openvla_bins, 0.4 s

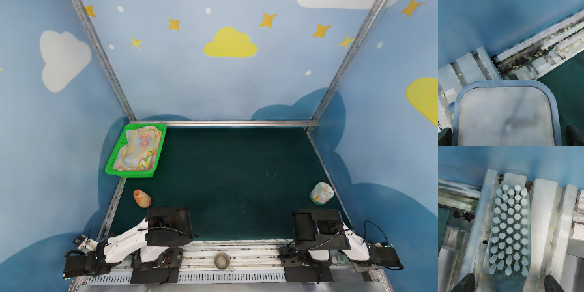R 574 461 746, 49 46 74, 22 76 -61, 59. L -467 423 718, -54 26 80, 48 -68 55, 94. Camera 877, 1 -64 -77

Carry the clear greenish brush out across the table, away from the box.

128 128 128 128 128 128 148 129 128 129 128 128 129 244
